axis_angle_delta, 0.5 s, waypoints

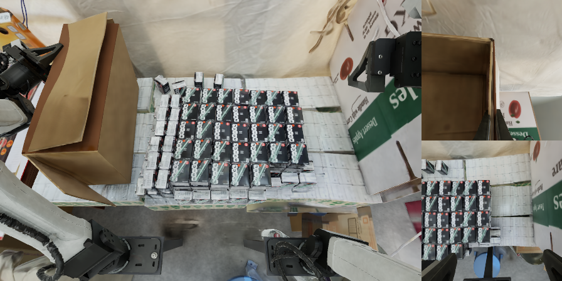R 275 -278 392, 46 -1 -89, -2 -100 0, 94. L 470 396 293, 83 -56 5, -3 4 100, 6. Camera 44 3 642, 43 1 -90, 1 -100 -1

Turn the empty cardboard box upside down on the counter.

right position: 0.0 0.0 0.0; rotation: 0.91 -0.19 -0.36 0.1
left position: -0.6 2.4 -2.2; rotation: 0.18 0.51 -0.84 4.9; gripper: 2.1
